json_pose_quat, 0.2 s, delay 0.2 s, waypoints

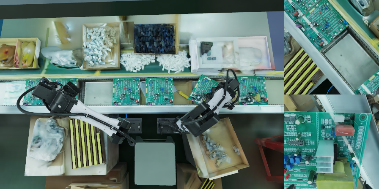R 165 -360 173, 2 -2 -100, -86 51 -3, 71. L 145 402 442, 32 39 -86, 76 -65 -2, 92. Camera -11 -2 1234, 19 5 -98, 0 -100 -5
{"right": {"position": [0.165, -0.360, 0.173], "rotation": [0.004, -0.497, 0.868, -0.014], "gripper": 0.071}, "left": {"position": [0.145, 0.402, 0.442], "rotation": [0.117, -0.878, -0.401, -0.235], "gripper": 0.092}}

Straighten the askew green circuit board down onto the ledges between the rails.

{"right": {"position": [0.165, -0.355, 0.178], "rotation": [0.003, -0.500, 0.866, -0.011]}, "left": {"position": [0.144, 0.402, 0.442], "rotation": [0.117, -0.879, -0.398, -0.236]}}
